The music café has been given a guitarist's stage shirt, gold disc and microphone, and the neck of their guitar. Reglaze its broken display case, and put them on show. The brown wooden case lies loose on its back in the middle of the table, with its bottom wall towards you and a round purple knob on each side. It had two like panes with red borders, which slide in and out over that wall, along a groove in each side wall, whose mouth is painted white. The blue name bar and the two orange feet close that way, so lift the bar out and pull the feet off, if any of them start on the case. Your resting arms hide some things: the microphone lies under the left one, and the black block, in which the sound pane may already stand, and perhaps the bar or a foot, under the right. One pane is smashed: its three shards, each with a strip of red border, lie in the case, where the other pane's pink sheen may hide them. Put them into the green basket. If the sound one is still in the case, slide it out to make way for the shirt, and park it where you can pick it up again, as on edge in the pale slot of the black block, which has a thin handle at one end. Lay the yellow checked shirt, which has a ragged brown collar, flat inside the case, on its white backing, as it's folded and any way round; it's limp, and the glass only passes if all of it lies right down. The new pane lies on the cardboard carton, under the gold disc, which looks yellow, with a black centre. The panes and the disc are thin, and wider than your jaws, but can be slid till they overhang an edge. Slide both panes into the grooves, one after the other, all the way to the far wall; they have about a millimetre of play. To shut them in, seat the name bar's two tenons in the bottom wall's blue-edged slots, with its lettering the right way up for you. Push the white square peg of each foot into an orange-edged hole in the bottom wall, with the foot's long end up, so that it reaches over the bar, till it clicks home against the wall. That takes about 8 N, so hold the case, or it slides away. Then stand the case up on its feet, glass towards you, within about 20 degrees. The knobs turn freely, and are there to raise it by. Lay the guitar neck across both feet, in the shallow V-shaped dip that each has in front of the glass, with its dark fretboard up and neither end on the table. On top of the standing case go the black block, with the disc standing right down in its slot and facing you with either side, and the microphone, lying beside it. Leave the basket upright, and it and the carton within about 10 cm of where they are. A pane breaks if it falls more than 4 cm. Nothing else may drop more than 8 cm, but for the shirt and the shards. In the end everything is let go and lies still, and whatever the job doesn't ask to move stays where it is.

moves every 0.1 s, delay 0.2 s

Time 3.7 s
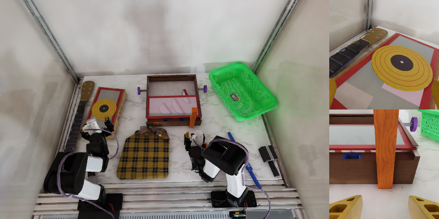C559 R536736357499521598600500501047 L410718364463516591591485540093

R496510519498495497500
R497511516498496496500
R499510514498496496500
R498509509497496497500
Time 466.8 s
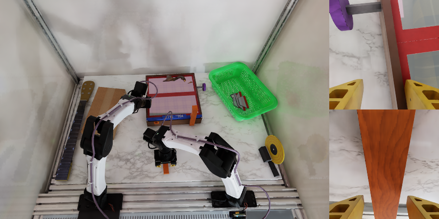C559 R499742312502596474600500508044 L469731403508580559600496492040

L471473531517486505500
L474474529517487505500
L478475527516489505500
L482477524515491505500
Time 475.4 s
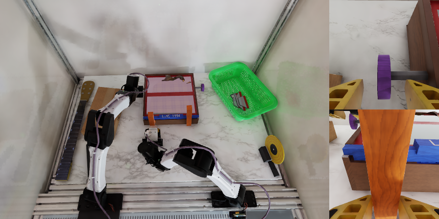C559 R482739363498521598600497503025 L456732425500569573600499501022

R501498500 L501500500500500500495
R500498500 L501500500500500500495
R501498500 L500500500500500500495
R501498500 L500500500500500500488
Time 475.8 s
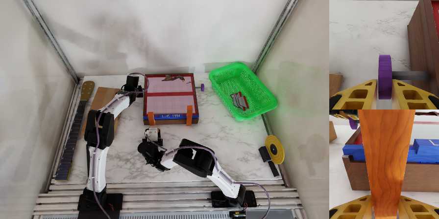C559 R482739363498521598600497503025 L456732425500569573600499501012

R501498500
R500498500
R500498500
R501498500
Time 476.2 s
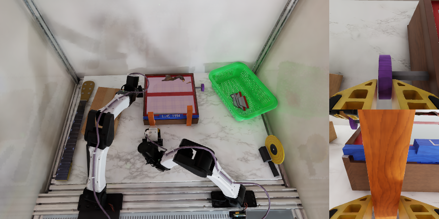C559 R482739363498521598600497503025 L456732425500569573600499501012

R501498500
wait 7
R500501502
R499501504
R499502506
R499502507
R499502507
R498502506
R497503504
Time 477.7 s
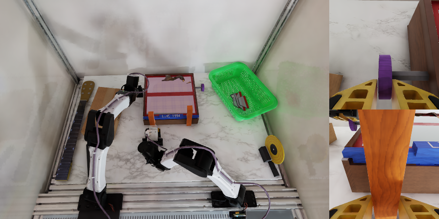C559 R483738364499520598600498502025 L456732425500569573600499501012

R496503503
R496503503
R496503503
R496504503
R497505502
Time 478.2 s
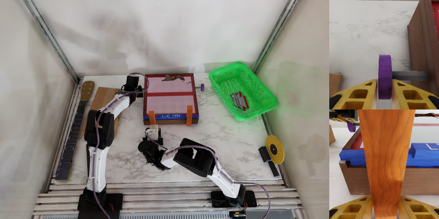C559 R483738365499520598600498502025 L456732425500569573600499501012

R498507501
R499508500499498498490
R499508499
R500508499
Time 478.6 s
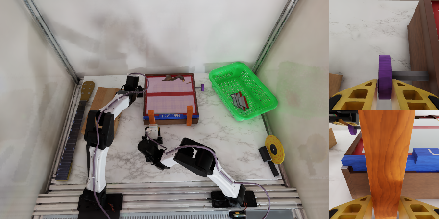C559 R482736365498519598600499502025 L456732425500569573600499502012

R501509499
R501508499
R502506499
R502503499
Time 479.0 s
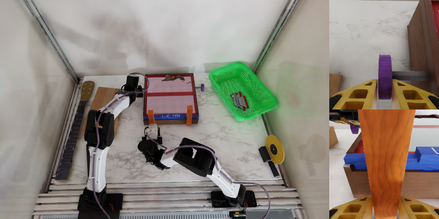C559 R482738365497520598600498503025 L456732425500569573600499502012

hold
R502501499
R502501499
R502501499
R502501499
R502501499
R502501499
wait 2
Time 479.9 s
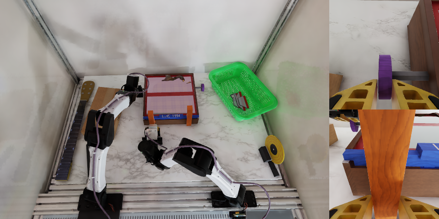C559 R482738365497520598600498503025 L456732425500569573600499502012

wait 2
R500499501
R500500501
hold
R500501501
R500501502
R499501503
R499501505
R499501507
R498501507
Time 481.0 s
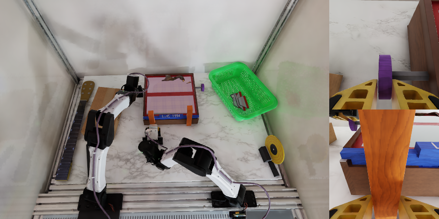C559 R482739365498520598600498503025 L456732425500569573600499502012

R497501508
R497500507
R497500506
R497499505
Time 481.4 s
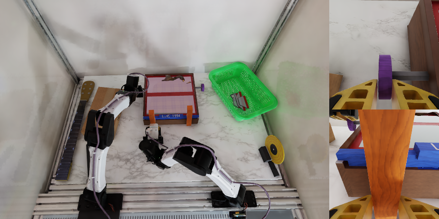C559 R483739367497521598600497503025 L456732425500569573600499502012

R498499505
R498499505
R498499505
R498499505
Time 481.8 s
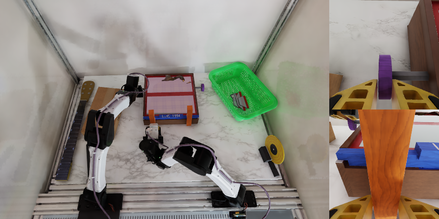C559 R483739367497521598600497504025 L456732425500569573600499502012

R498499504
R499499502
hold
hold
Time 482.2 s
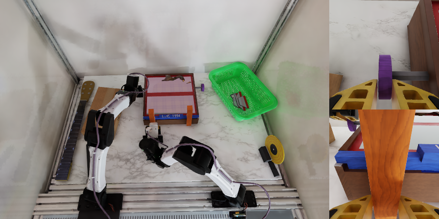C559 R482739368497520598600498503025 L456732425500569573600499502012

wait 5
R504496506501502501490 L499509491495501501490
R508492514502503503490 L499518483490501502490
R513490521503505504490 L498524477486502503490
R517487527503506505490 L498529471483502503490
R521485530504508506490 L497533467481502504490
R524484534505509506490 L497537463479502504490
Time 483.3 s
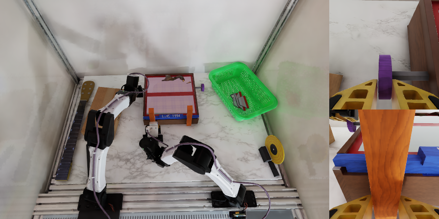C559 R482739369497521598600498504025 L456732425500569573600499502012

R526483535505510507490 L497539460477502505490
R526483529505511506490 L497540460477503505490
R528482532506511506490 L497541459476503505490
R529481534506512506490 L497542458476503505490
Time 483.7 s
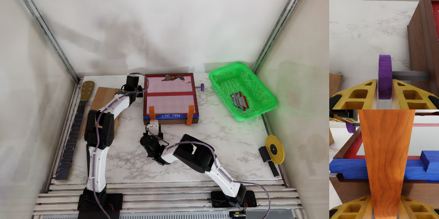C559 R483739372496521598600499504026 L456732425499569573600499502012

R531481536506512507490 L497543457475503505490
R533480538506513507490 L497545456475503505490
R534479540506514507490 L497546455474503505490
R536479542506514507490 L497547453473503506490
R536479542506514507490 L497547453473503506490
R536479541506514507490 L498547453473504506490
R535479540506514507490 L500547453473505506490
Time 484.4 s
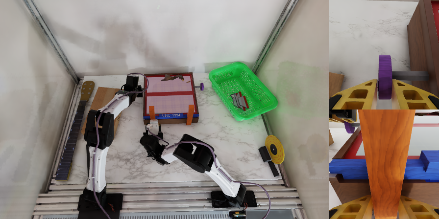C559 R483739372496521598600499504026 L455732426498569573600499504012

R535479540506514507490 L500547453473505505490
R535479540506514507490 L500547453473505506490
R535479539506514507490 L500547453473505506490
R535479539506514507490 L500547453473505506490
R535479539506514507490 L500547453473505506490
R535479539506514507490 L500547453473505505490
R535479539506514507490 L500547453473505506490
R535479539506514507490 L500547453473505506490
R535479539506514507490 L500547453473505506490
R535479539506514507490 L500547453473505506490
R528483531505511505490 L501536464480505504490
R521488523503508503490 L502525476486504503490
R521489522503508503490 L502525477487504503490
R514492515502505501490 L503516484491504501490
R507496506501503500490 L503508492496504500490
R503497502501502500514 L502503497498503500490
R500498498501501499500 L502499501500503499490
R500498499501501499516 L503499501500503499490
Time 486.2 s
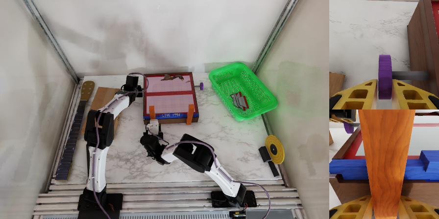C559 R483739372496521598600499504027 L455732426498569573600499504012

R500499498500500499507 L504499500500503499490
L505499500500504499490
L505499500500504499490
L505499500500504499490
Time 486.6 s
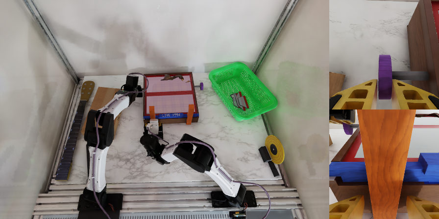C559 R483738373497520598600499503044 L455732426498569573600499504012

L505499500500504499490
R502500499500501500500 L505500500500504500490
R504501499500502499500 L505499500500504500490
R506497489 L505499500500503500490
R507494478499503498500 L504499500500503500490
R508487467498501498500 L504499500500503500490
R507477459 L504499500500503500490
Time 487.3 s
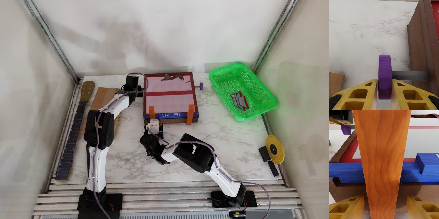C559 R484739372499520598600497501044 L455732426498569573600499504012

R507471467 L504499500
R513463482499501504500 L502499500
R521463493499502505500 L502500500
R526461496498502505500
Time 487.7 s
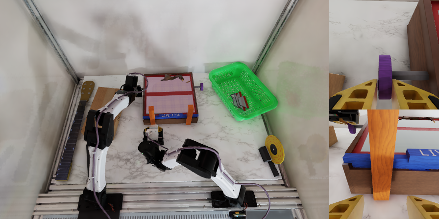C559 R483732362497520598600498504044 L455732426499569573600498502012

R522467498498501504500
R525469502496501503500
R529473503495500502500
R533473504493499501500
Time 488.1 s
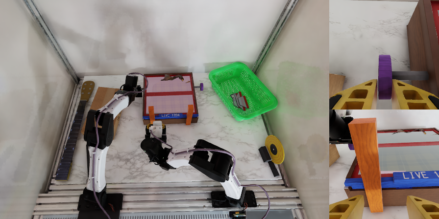C559 R488719362498519598600504501044 L455732426500569573600498502012

R526480501494498501500
R524481504492498501500
R525485506491497500500
R530483510489497499500
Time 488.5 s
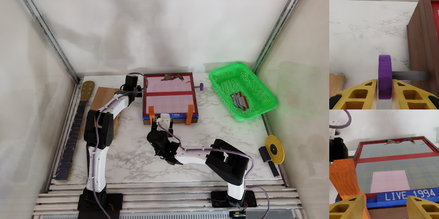C559 R496709364500520598600507498044 L455732426500569573600498502012

R524484508491497501500
R521484511491497501500
R518485517490496501500
R520482523489496501500
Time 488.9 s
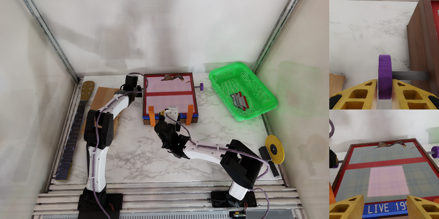C559 R506703369502527596600506496044 L455732426500569573600498502012

R517481518491496501500
R515485518490495501500
R515491521488493499500
R518494527486492498500
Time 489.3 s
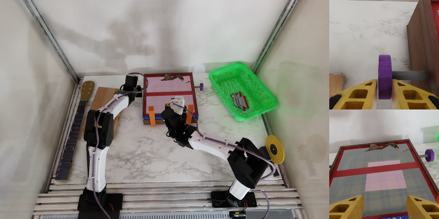C559 R513699378504535594600506494044 L455732426500569573600499502012

R514498519489493498500
R511507518489493497500
R510516520487492496500
R513517528487493497500
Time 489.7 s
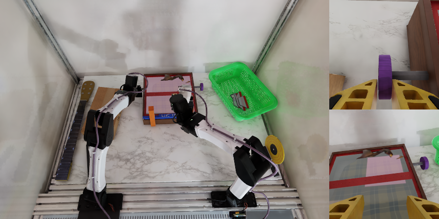C559 R520695387503540592600506494044 L455732426500569573600499502012

R513514524489494498500
R514517522489494498500
R512521521488492498500
R514523526488491499500
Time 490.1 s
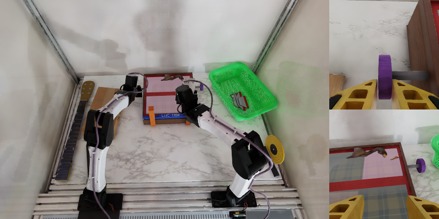C559 R527698397503548587600502495044 L455732426500569573600499502012

R511520519490492499500
R513522517491493500500
R513522516491493500500
R516523522491493500500
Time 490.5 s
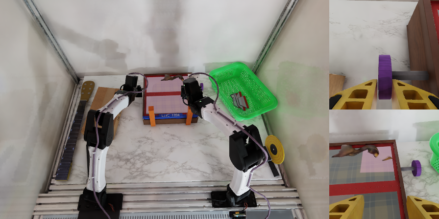C559 R533702404502554584600500497044 L455732426500569573600499502012

R514520517492494501500
R517522515493494501500
R517524513493494501500
R518526516493493501500
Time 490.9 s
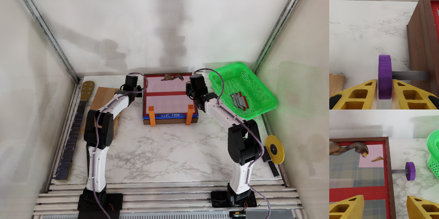C559 R540708411502559581600499498044 L455732426500569573600499502012

R516522515494494501500
R514520511495495502500
R509517507496494502500
R506515506496494502500
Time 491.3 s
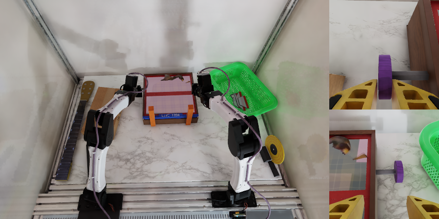C559 R550715416502564577600497499044 L455732426500569573600499502012

R506514506497495502500
R505512506497496503500
R503509505498496503500
R501507505499496503500
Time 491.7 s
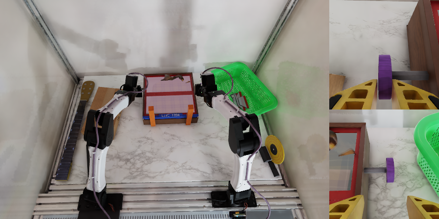C559 R554720417502566575600497501044 L455732426500569573600499502012

R501507505499496503500
R501507505499496503500
R501508505499496503500
R500506505499497503500
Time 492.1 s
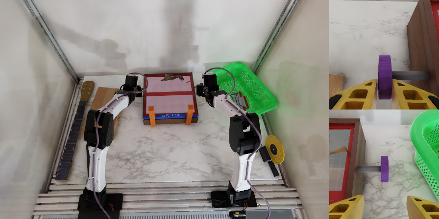C559 R556722418501568574600497501044 L455732426500569573600499502012

R497503505500497503500
R495501505500497503500
R495500504500497503500
R494500503500497503500
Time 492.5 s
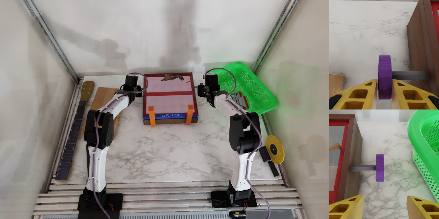C559 R557723418501568573600497501044 L455732426500569573600499502012

R495502502500497503500
R496503502500497503500
R497502502
R499500502
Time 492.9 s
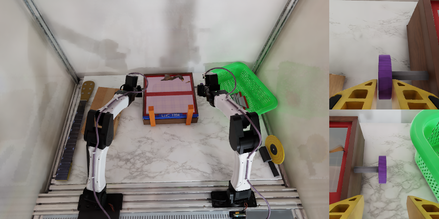C559 R556723418499568573600498503044 L455732426500569573600499502012

R499498502
R499497502
R500497502
R500497502
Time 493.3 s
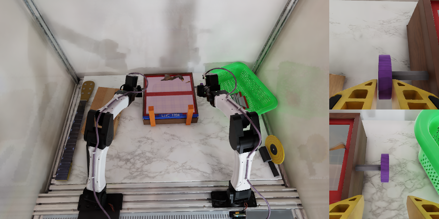C559 R556724418497569572600500504044 L455732426500569573600499502012

R500497501
R500498501
hold
hold
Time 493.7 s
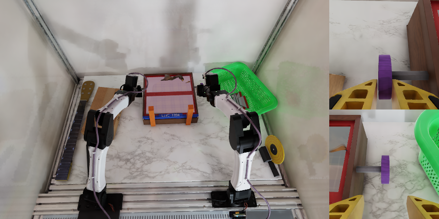C559 R556723419497568573600500504044 L455732426500569573600499502012

hold
R501506507
R501511514
R501514517
R502517515
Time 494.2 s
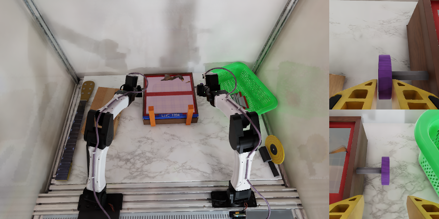C559 R556723420497568574600500504044 L455732426500569573600499502012

R502515510
R501511509
R501508507
R501507507
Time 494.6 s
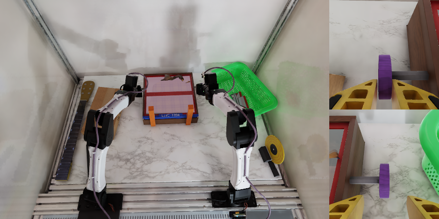C559 R556728425497568573600500504044 L455732426500569573600499502012

R501508507
R501509507
R500510507499500500500
R500508504
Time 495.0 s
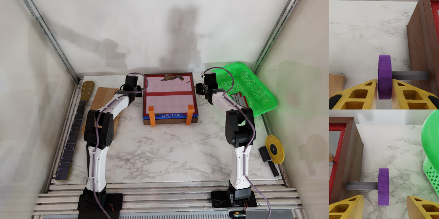C559 R556730427497567574600499504044 L455732426500569573600499502012

R500506502
R500504500
R501504500
R500504500
